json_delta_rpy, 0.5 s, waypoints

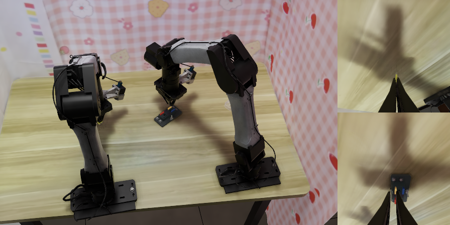R 301 -32 47, 3 0 -100, -85 -53 -2, 13. L 269 224 47, -8 2 -100, -84 -53 5, 3. Camera -480 116 980, 61 -11 -78, -18 -98 0

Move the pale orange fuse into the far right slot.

{"right": {"position": {"x": -3.5, "y": 1.5, "z": -2.1}, "rotation": {"roll": -0.1, "pitch": 0.9, "yaw": 0.3}}, "left": {"position": {"x": 11.7, "y": -0.4, "z": 10.4}, "rotation": {"roll": -1.0, "pitch": -3.9, "yaw": 0.1}, "grip": 0.00}}
